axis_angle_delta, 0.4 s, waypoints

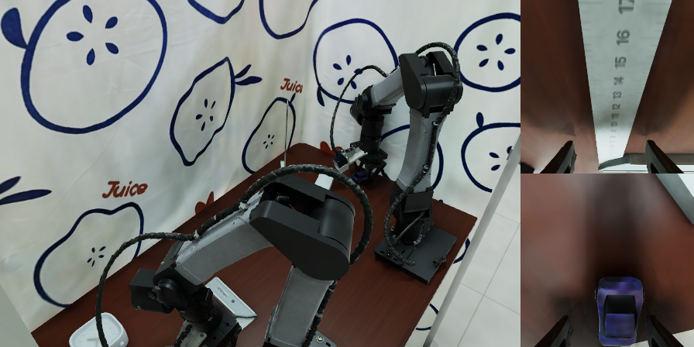R 206 -391 23, -4 2 -100, 90 -43 -4, 60. L 153 260 21, -3 -29 -96, 100 -7 -1, 57. Camera -190 532 743, 53 -60 -60, -75 -66 0

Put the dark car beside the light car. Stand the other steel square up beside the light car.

right position: 0.4 -0.2 -1.4; rotation: -0.56 -0.76 -0.33 1.0; gripper: 6.2
left position: 0.2 -0.1 -1.3; rotation: 0.01 -0.30 -0.95 0.8; gripper: 5.8
